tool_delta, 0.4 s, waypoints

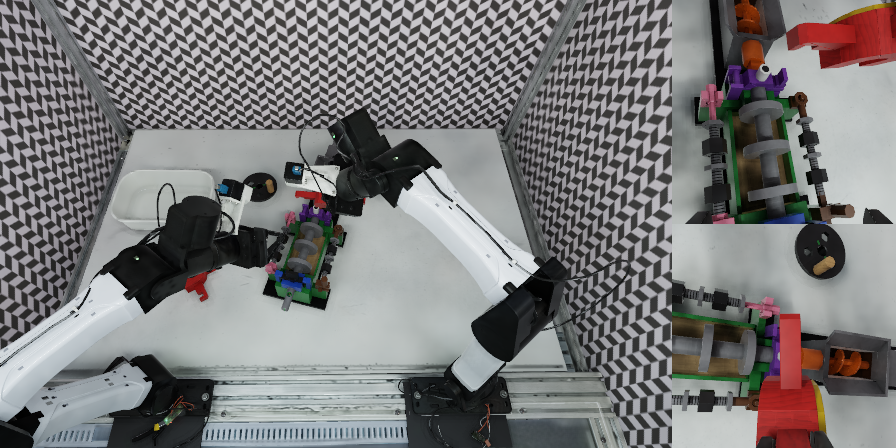R -10 619 449, -44 81 39, 11 -39 92, 14. L -131 656 374, 57 58 59, 82 -40 -40, 68. Camera 880, 1 85 52, 100 -1 0

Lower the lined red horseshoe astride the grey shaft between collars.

R509479551530499531486 L500500500500500500501
